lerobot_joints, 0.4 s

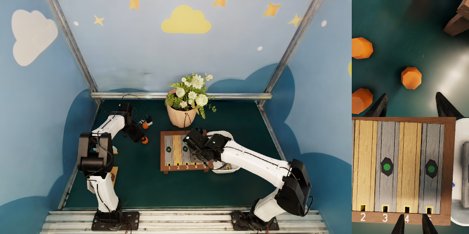R joints 52 91 76 -57 17 43, 253 -65 153, 40 3 -91, 10 -100 1, 25. L joints -1 112 82 -46 20 51, 414 241 71, 22 -34 -91, -82 -57 1, 60. Camera -125 58 890, 64 -1 -77, 0 -100 2
{"right_j1.pos": 52.0, "right_j2.pos": 90.9, "right_j3.pos": 75.6, "right_j4.pos": -57.2, "right_j5.pos": 16.8, "right_j6.pos": 43.5, "right_grip.pos": 27, "left_j1.pos": -0.9, "left_j2.pos": 111.6, "left_j3.pos": 81.8, "left_j4.pos": -45.7, "left_j5.pos": 19.5, "left_j6.pos": 50.9, "left_grip.pos": 66}

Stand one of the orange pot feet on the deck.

{"right_j1.pos": 39.9, "right_j2.pos": 78.5, "right_j3.pos": 64.5, "right_j4.pos": -46.6, "right_j5.pos": 4.3, "right_j6.pos": 13.8, "right_grip.pos": 54, "left_j1.pos": -2.2, "left_j2.pos": 117.2, "left_j3.pos": 76.6, "left_j4.pos": -34.3, "left_j5.pos": 19.2, "left_j6.pos": 49.5, "left_grip.pos": 66}
